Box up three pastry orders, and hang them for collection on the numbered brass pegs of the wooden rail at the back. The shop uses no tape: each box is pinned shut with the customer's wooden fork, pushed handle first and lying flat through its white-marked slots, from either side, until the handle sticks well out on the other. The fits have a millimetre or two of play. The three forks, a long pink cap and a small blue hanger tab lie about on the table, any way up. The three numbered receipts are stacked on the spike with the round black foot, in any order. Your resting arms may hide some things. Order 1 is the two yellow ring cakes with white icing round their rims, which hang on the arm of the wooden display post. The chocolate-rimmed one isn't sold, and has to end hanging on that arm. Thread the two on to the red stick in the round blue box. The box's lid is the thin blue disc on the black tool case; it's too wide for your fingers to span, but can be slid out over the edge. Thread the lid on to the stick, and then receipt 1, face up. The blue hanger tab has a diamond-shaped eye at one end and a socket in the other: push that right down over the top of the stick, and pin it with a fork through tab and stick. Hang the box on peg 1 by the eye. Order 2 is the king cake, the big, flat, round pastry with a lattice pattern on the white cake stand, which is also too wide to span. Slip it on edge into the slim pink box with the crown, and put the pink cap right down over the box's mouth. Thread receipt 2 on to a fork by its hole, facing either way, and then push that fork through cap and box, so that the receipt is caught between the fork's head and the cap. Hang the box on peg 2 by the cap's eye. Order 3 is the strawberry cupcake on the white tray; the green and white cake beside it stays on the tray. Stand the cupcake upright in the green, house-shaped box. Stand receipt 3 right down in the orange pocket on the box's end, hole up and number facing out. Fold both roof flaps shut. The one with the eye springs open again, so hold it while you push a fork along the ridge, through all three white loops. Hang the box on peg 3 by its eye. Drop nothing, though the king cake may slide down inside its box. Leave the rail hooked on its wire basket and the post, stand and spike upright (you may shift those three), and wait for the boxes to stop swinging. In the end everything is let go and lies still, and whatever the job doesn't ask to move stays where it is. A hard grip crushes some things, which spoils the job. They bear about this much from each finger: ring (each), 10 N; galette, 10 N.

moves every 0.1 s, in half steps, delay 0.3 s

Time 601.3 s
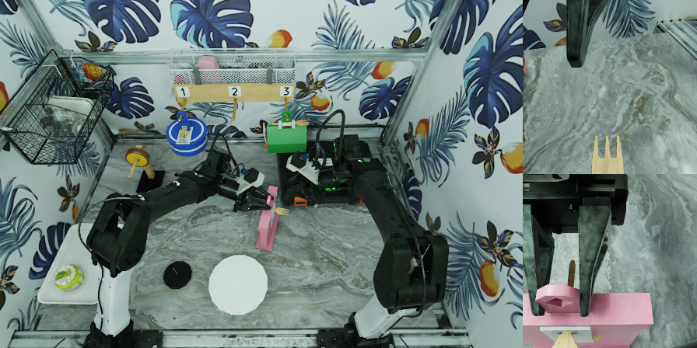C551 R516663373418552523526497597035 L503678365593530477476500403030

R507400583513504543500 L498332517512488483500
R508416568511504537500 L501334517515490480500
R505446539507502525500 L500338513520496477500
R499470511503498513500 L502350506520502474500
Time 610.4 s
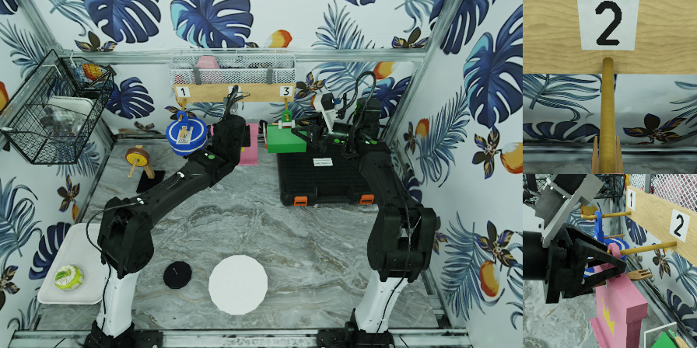C551 R519635401406508534534499594035 L476648421500526597600499500030

L502502519
L502500516
L501498514
L501500514
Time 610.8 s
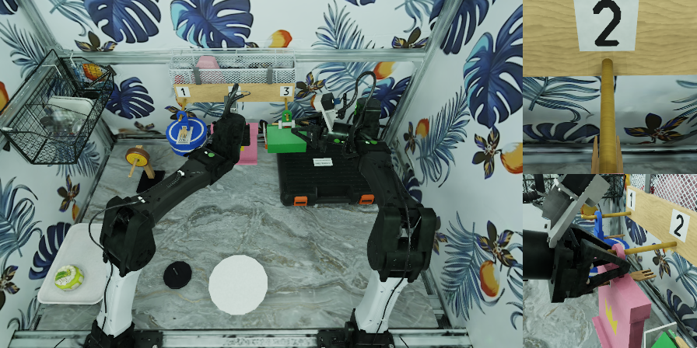C551 R519635401406508534534499594035 L476649423501527596600500499030

L501500514
L503500513
L501498512
L501498507500500500518
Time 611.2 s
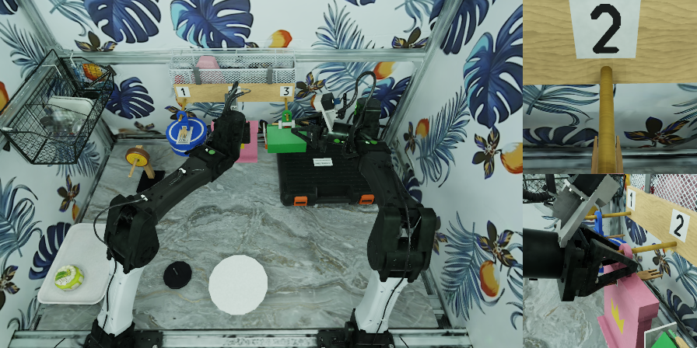C551 R519635401406508534534499594035 L476649426501526596600500499030

L502498503500500500518
L503502500498500501512
L502520499494500505500
L500532497491500507500
